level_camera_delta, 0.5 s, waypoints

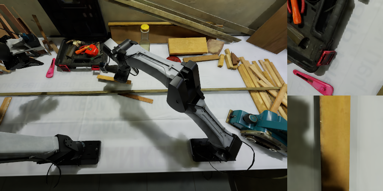R -130 502 295, -29 96 5, 22 2 98, 23. L -455 335 296, 12 88 46, 40 38 -84, 35. Camera 539, 0 93 36, 100 0 0

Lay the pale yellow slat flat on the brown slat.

R567445494499531500488 L500500500500500500501
